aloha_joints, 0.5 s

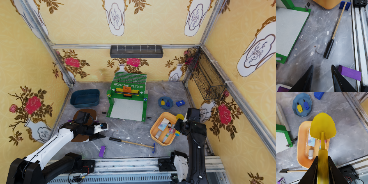R joints -18 48 48 -66 -6 16, 185 -345 158, 42 -2 -91, -49 -85 -21, 23. L joints -14 61 33 -41 36 62, 179 156 95, 13 -64 -76, -99 -13 -6, 44. Camera -130 -64 895, 64 -2 -77, -2 -100 1
[-0.252, 1.062, 0.575, -0.720, 0.621, 1.090, 0.47, -0.315, 0.845, 0.846, -1.156, -0.110, 0.277, 0.25]

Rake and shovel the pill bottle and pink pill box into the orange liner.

[0.118, 0.807, 0.543, -0.702, 0.490, 0.679, 0.41, -0.864, 1.226, 0.682, -0.547, -0.469, -0.681, 0.00]
